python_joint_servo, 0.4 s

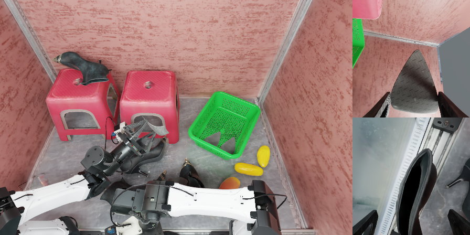R joints 83 91 82 -69 -15 -25, -3 24 170, -23 22 -95, 92 36 -14, 94. L joints -43 73 34 55 3 -105, 290 19 323, 66 -70 26, 1 35 94, 65. Camera -121 -69 891, 63 -1 -78, 0 -100 1
right.servo_j([1.454, 1.596, 1.439, -1.209, -0.264, -0.441])
right.gripper.move(0.094)
left.servo_j([-0.758, 1.277, 0.585, 0.966, 0.058, -1.839])
left.gripper.move(0.065)

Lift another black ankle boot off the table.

right.servo_j([1.479, 1.667, 1.403, -1.136, -0.243, -0.421])
right.gripper.move(0.054)
left.gripper.move(0.060)
